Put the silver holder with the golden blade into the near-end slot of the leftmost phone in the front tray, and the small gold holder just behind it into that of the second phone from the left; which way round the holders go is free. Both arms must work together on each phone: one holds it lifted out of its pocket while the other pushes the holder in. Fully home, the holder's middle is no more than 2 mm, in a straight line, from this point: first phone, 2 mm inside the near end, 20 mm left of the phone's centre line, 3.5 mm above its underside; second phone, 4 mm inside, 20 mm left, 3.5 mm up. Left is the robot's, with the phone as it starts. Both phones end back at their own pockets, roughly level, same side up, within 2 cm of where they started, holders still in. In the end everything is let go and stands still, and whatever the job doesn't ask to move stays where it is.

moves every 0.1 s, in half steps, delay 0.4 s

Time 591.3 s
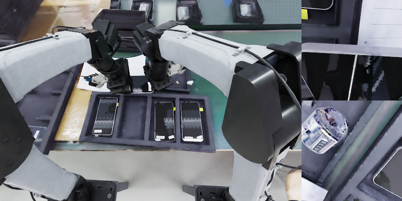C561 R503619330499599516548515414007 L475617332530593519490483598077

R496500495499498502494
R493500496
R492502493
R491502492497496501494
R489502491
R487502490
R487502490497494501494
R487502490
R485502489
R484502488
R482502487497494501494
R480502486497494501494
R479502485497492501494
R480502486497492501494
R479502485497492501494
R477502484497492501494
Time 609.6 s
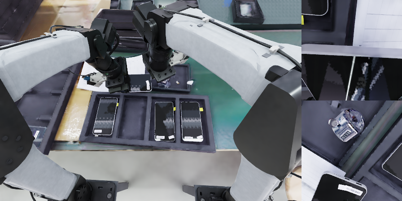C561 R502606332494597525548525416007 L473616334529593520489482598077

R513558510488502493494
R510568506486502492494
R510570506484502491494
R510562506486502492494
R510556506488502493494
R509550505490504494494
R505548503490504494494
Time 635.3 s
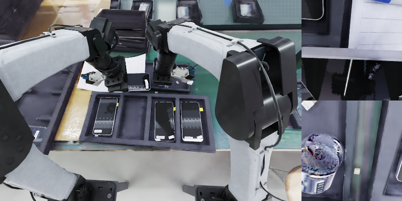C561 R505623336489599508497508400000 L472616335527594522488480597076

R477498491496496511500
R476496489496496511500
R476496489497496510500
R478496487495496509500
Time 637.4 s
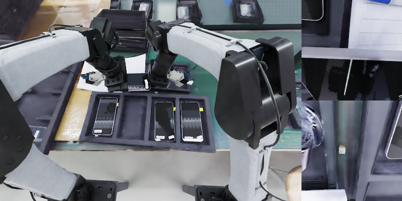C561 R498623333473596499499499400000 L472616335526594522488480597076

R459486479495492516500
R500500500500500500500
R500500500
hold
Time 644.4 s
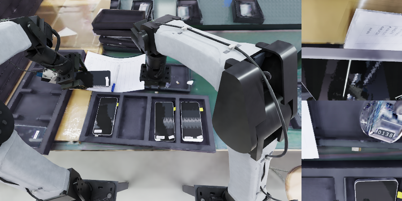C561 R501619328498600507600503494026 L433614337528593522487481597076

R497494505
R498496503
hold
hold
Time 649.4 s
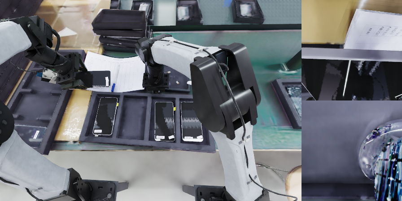C561 R502637334502600503600498494026 L433614337528594522487481597076

R497522489494498499500
R498520487493498500500
R498518487493498500500
R498518487493498500500
R498518487493498500500
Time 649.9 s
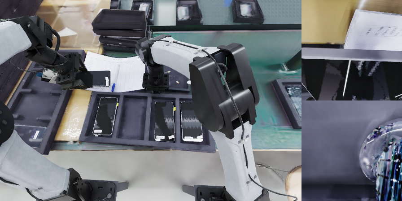C561 R502638334502600503600498494026 L433614337528594522487481597076

R498516487493498500500
R498518487493498500485
R498516487494498499485
R499514486494498499492
R503514488494498499500
R504514489
R504514489
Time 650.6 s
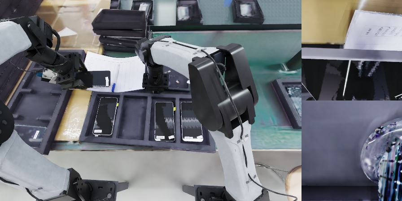C561 R502638334501600502600499494014 L433614337528594522487481597076

R503514488494500499495
R503514488
R503514488
R503514488
R503514488
R504514489
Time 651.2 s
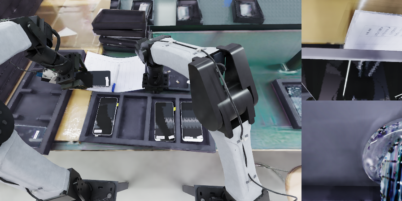C561 R502638334501600502600499494014 L433614337528594522487481597076

R504514489
R503514488
R503514488
R503514488
R503514488
R503514488
R504514489
R501502494497500501490
R498488499501500503490
R497480498501500503504
R498470496503500502500
R497454498507500504490
R498438499509500505490
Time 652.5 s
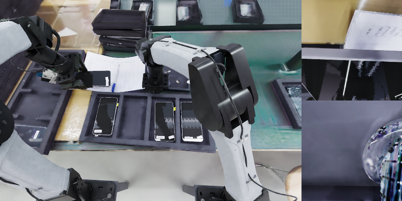C561 R502638334501600502600499494014 L433614337528594522487481597076

R519424499509496505504
R540408502507492504500
R555406504509484505490
R565414515510480506490
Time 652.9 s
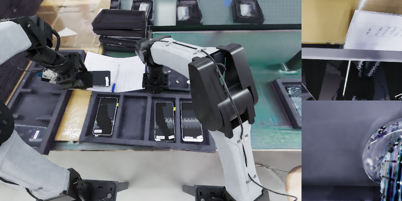C561 R502638334501600502600499494014 L433614337528594522487481597076

R570426520512474507504
R571434521512470507500
R565442528514464508490
R558446536514460508490
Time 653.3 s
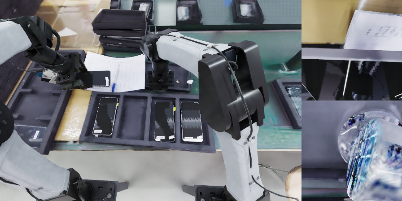C561 R510632333503600500600497499014 L433614337528594522487481597076

R544452548514456508504
R528458563514452508500
R513466577514454508490
R506484570510458506490
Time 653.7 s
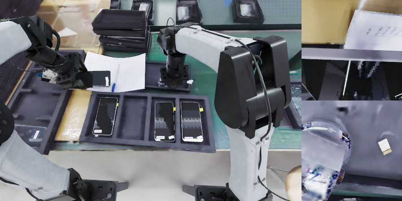C561 R522631336503600499599497513014 L433614337528594522487481597076

R504490558508464507504
R501482542509474508500
R499476538512480507490
R497474537513484505490
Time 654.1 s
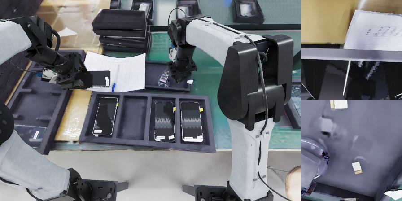C561 R527630345502600501594498533014 L433614337528594522487481597076

R495478536511486504504
R497480533510490503500
R500480532510490503490
R502478533511492504490
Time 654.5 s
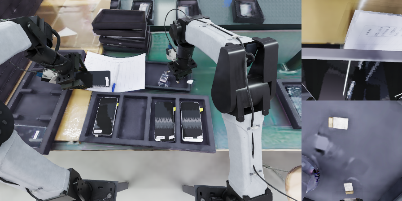C561 R528633349501600501590499544014 L433614337528594522487481597076

R502478533511492504504
R504474530511494504500
R501472526511496504490
R500468521511498504490
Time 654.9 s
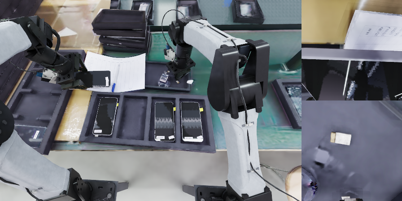C561 R528635351501600500587499549014 L433614337528594522487481597076

R500466521511500504504
R498466520511500504500
R498466520511500504490
R499466518510500503490
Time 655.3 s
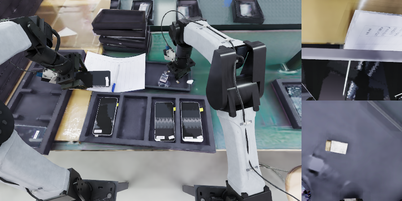C561 R528636352501600500586499552014 L433614337528594522487481597076

R499470513507502504504
R498476511505502503500
R498484503503500502490
R497486501
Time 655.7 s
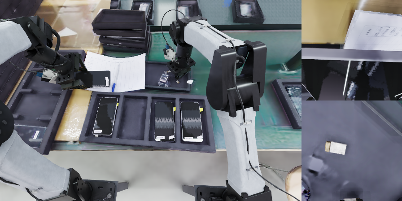C561 R528635353501600502585498552014 L433614337528594522487481597076

R497488498502500501504
R497490498
R498490499502500501490
R498490499
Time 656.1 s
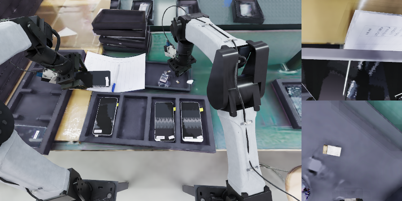C561 R528634355500600504586498552014 L433614337528594522487481597076

R498494499502500501504
hold
R501506494497500498490
R501510494
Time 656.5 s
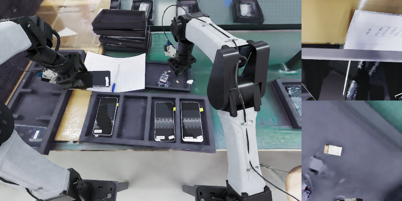C561 R528632355499600505586498552014 L433614337528594522487481597076

R500510496498500499504
R499510497
R500510496497500498490
hold
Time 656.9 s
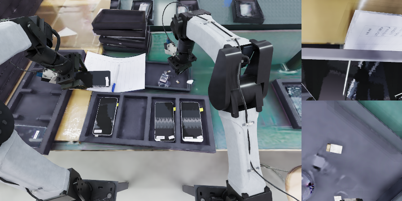C561 R528631355499600506586498552014 L433614337528594522487481597076

R501502503500500500504
R500502504
R500502504500500500490
R499504502
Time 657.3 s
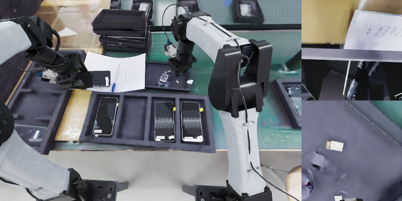C561 R528632354499600504586498552014 L433614337528594522487481597076

R498508503500500500504
R499512502
R502516501497500501490
R501518503
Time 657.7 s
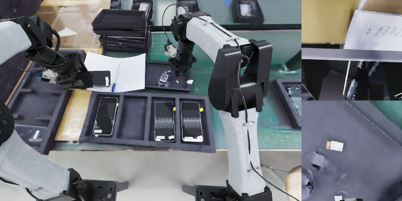C561 R528632354499600504586498552014 L433614337528594522487481597076

R499522502498500499504
R499528502
R500534500496500500490
R502534497494500499490
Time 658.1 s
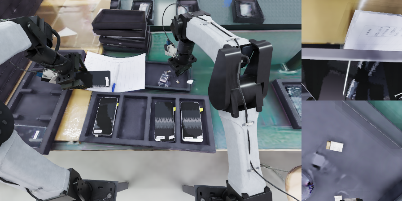C561 R528632354499600504586498552014 L433614337528594522487481597076

R501538494492500498504
R501538494492500498500
R500538496494500499490
R502536497494500499490
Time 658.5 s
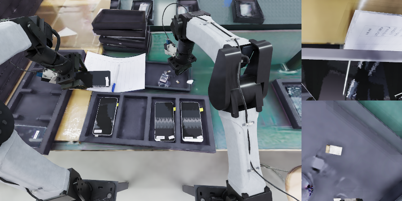C561 R528632355499600506586498552014 L433614337528594522487481597076

R502532497494500499504
R501532494494500499500
R500528496494500499490
R500526496
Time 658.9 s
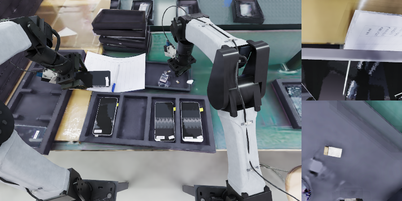C561 R528634355499600505586498552014 L433614337528594522487481597076

R500526496496500500504
R500524496
R502520497496500500490
R500516496
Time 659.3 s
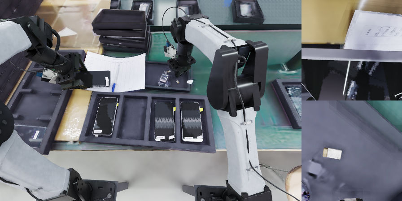C561 R528635355499600504586499552014 L433614337528594522487481597076

R499512497497500501504
R500500500
R500500500500500500490
hold
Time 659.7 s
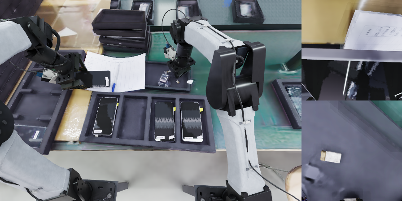C561 R528637354500600502586499552014 L433614337528594522487481597076

R500500500500500500504
R500500500500500500514
R500500500500500500510
R500500500500500500505
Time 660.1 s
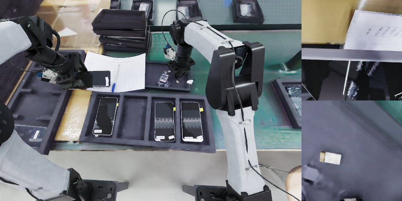C561 R528637354500600502586499552014 L433614337528594522487481597076

hold
hold
hold
hold
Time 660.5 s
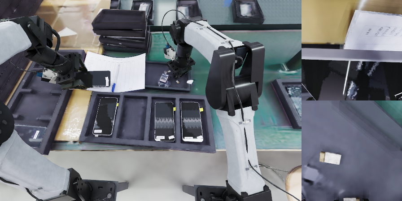C561 R528637354500600502586499552024 L433614337528594522487481597076

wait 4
R500492500
R500484500502500501500
R499470502504500500500
R501456503508500502500
R500442504508516502500
R500428504506532501500
R499422509508548502500
R498428520514556504500
R499448513511558502500
R501456510508560502500
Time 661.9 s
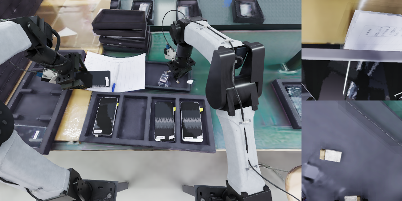C561 R529635353500600499588500548023 L433614337528594522487481597076

R502458513508562502500
R503466511506562501500
R504474509505562503500
R505482507503562502500
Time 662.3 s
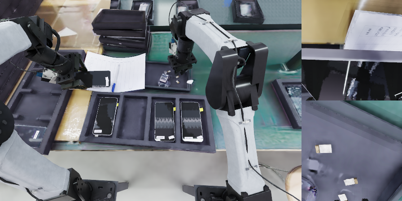C561 R528630354500600502597500524023 L433614337528594522487481597076

R506486506503562502500
R505486507503562502500
R506486506502562504500
R508486507502564504500
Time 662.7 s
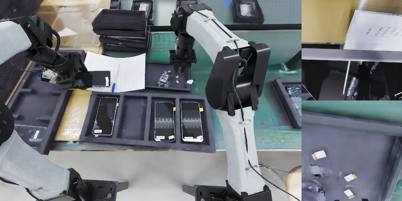C561 R528628355500600503600500496023 L433614337528594522487481597076

R508488507502564504500
R508486507502564504500
R509486508502564504500
R509486508503564502500
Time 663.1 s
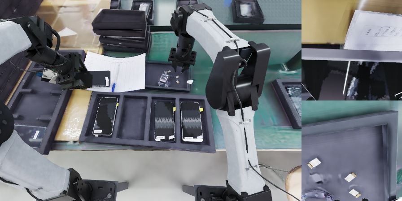C561 R528628355500600503595501469023 L433614337528594522487481597076

R509486508505564503500
R509488508505564503500
R510488506503564502500
R512488500501564503500
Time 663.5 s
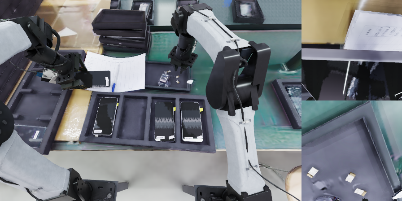C561 R528627355499600503582502443023 L433614337528594522487481597076

R512488500502546501500
R512488500502530501500
R510488499503518499500
R510486499503512499500
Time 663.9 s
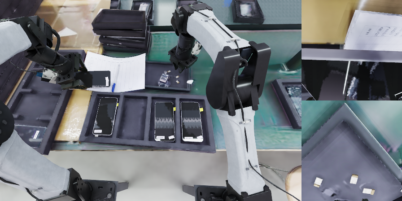C561 R527628356499600504563504422023 L433614337528594522487481597076

R511486497503508499500
R510484499503506499500
R509480501
R507476504
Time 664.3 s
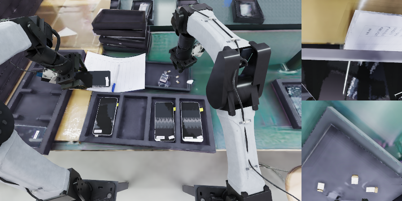C561 R527628357499600504554504416023 L433614337528594522487481597076

R505476503
R503480502
R502488501
hold
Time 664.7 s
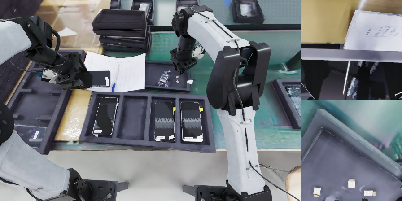C561 R528629356499600503552503414023 L433614337528594522487481597076

R503506499
R503506499
R503506499
R503506499
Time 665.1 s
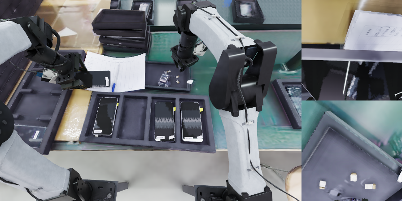C561 R529625357498600506551506414023 L433614337528594522487481597076

R501506498
R501504498
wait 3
R499510502
R497516501497500501500
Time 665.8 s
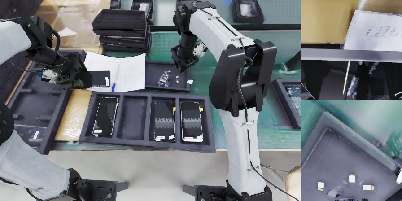C561 R529626356499600505551505414023 L433614337528594522487481597076

R497524501
R497530501496498500500
R496536500494498499500
R497544498492498498500
R495552497489500498500
R495556497489500498500
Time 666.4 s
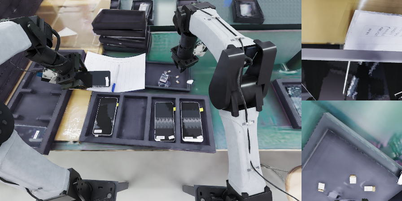C561 R529626357499600506551506414023 L433614337528594522487481597076

R496554500491498499500
R495546501494498499500
R495536501
R494538499494500499500
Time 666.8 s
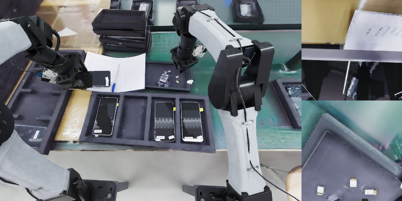C561 R529630356500600504551503414023 L433614337528594522487481597076

R495542497494498499500
R495546497492498498500
R497550494489498498500
R496548491489498498500
